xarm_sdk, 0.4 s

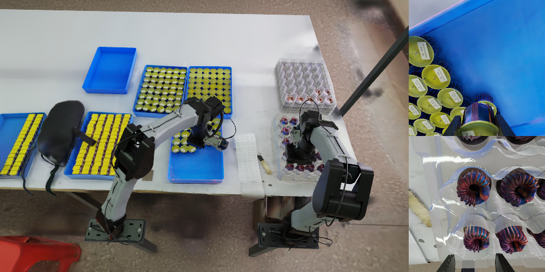R 259 -350 57, 0 1 -100, -4 -100 -1, 39. L 330 16 54, 3 -1 -100, -93 37 -3, 34. Camera -136 -14 913, 51 1 -86, 3 -100 0
right.set_servo_cartesian([259.2, -349.6, 57.0, -179.7, 0.1, -2.6])
right.set_gripper_position(360)
left.set_servo_cartesian([329.8, 16.2, 54.0, -178.3, -0.1, -111.7])
left.set_gripper_position(310)

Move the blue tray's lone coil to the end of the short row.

right.set_servo_cartesian([254.9, -350.0, 50.0, -179.6, 0.9, -2.5])
right.set_gripper_position(350)
left.set_servo_cartesian([330.2, 7.1, 53.5, -177.7, 0.1, -133.8])
left.set_gripper_position(208)
